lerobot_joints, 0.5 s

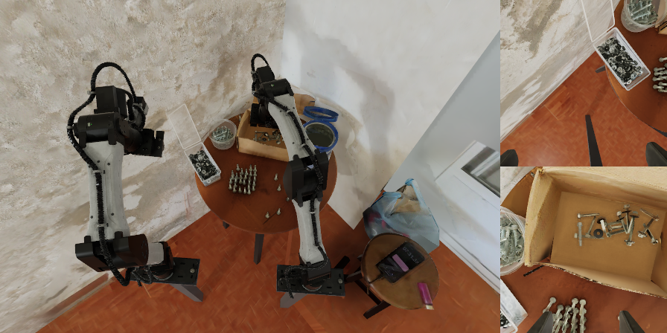R joints 21 130 135 -78 1 21, 467 -54 180, 29 9 -95, 0 -100 -9, 49. L joints 13 77 98 -85 5 12, 272 273 307, 44 0 -90, -1 -100 -1, 94. Camera -167 -43 999, 49 3 -87, 7 -100 1
{"right_j1.pos": 20.8, "right_j2.pos": 129.5, "right_j3.pos": 134.7, "right_j4.pos": -77.8, "right_j5.pos": 1.1, "right_j6.pos": 21.3, "right_grip.pos": 52, "left_j1.pos": 12.6, "left_j2.pos": 77.4, "left_j3.pos": 97.6, "left_j4.pos": -84.8, "left_j5.pos": 5.3, "left_j6.pos": 11.8, "left_grip.pos": 100}

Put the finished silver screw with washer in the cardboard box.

{"done": true}
